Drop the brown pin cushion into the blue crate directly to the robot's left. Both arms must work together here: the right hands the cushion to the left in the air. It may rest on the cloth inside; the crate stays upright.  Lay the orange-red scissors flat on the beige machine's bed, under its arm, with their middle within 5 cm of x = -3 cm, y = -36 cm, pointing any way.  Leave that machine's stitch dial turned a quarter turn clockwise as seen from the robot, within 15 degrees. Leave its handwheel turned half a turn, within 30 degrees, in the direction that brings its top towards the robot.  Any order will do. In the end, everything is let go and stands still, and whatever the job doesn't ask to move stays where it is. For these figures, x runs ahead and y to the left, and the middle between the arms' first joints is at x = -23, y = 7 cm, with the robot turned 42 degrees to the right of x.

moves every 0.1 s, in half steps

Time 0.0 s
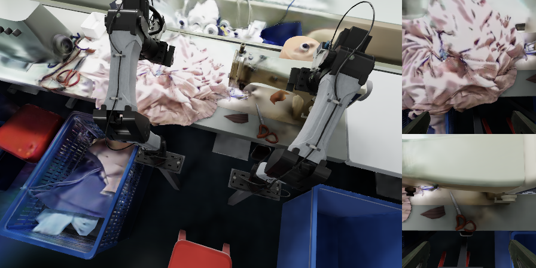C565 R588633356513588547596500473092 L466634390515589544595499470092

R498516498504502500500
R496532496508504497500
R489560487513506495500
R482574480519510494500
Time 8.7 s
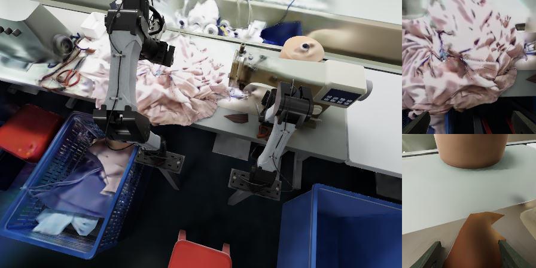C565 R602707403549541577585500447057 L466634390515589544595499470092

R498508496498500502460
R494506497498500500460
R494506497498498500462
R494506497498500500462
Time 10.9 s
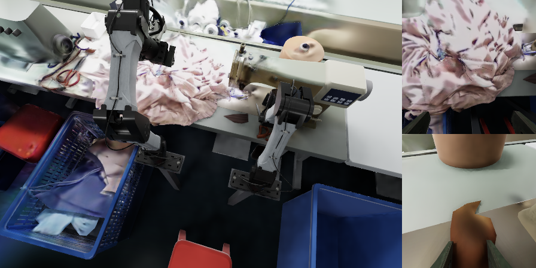C565 R602707402549541577584500446038 L468635390518589542595495470092

R473488457 L556534478478498468492
R467486457 L565536473476500462492
R463484456 L571536470473498459492
R459482456 L573532472473498457500
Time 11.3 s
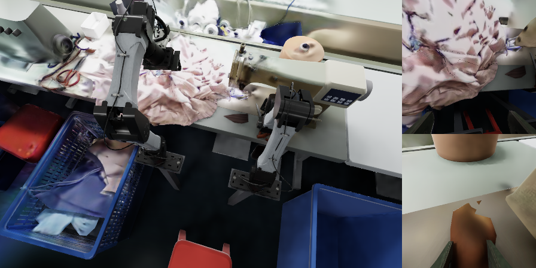C565 R599707394550542575583499445038 L475642386532590531593476473083

R457476454502494502490 L575528472475498456494
R455468455502494502490 L575526472475498456500
R455454457504490502490 L575524468475498454494
R455442461506490501490 L575522466475498454500
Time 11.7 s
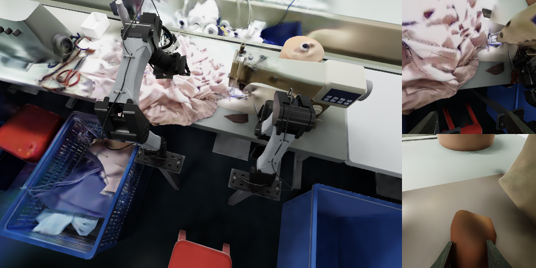C565 R593707383549547573584497446038 L485648383548585520587456479076

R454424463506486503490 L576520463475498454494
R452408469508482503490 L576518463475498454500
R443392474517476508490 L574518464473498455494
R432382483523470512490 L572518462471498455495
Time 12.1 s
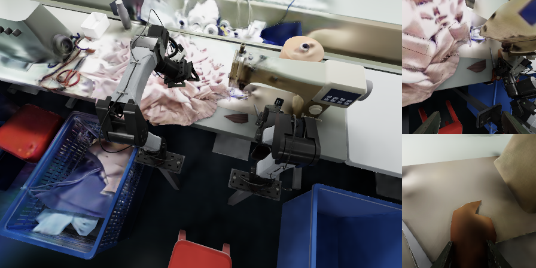C565 R586703369542559569587494451038 L495654379564576512577437487068

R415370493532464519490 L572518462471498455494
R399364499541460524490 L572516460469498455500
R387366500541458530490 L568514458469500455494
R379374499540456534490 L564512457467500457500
